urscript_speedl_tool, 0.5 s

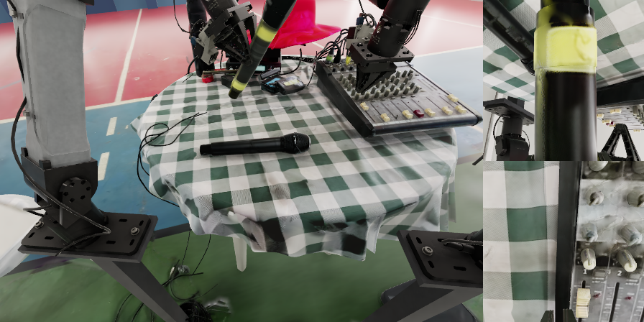R 261 232 480, -6 98 21, 99 3 15, 7. L 12 157 488, 51 82 -26, 44 1 90, 35. Camera 338, -3 68 73, 100 5 0

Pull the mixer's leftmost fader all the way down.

speedl(in_tool([-0.001, -0.001, 0.014, 0.01, 0.01, -0.01]), a=5) # right
rq_move(238) # right
speedl(in_tool([0.000, -0.002, 0.001, 0.01, -0.01, 0.00]), a=5) # left
rq_move(255) # left
